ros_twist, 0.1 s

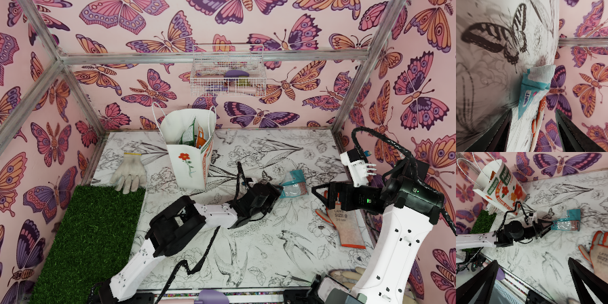R 223 -303 315, 59 52 -62, 30 -85 -42, 94. L 364 -229 41, 56 -71 -42, 27 -33 91, 60. Camera -112 -30 898, 63 -1 -78, -2 -100 0

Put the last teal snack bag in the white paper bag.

right_twist: {linear: {x: 0.000, y: 0.000, z: 0.000}, angular: {x: 0.00, y: 0.00, z: 0.00}}
right_gripper: {position: 0.094}
left_twist: {linear: {x: 0.026, y: -0.035, z: -0.002}, angular: {x: 0.00, y: 0.00, z: 0.00}}
left_gripper: {position: 0.060}
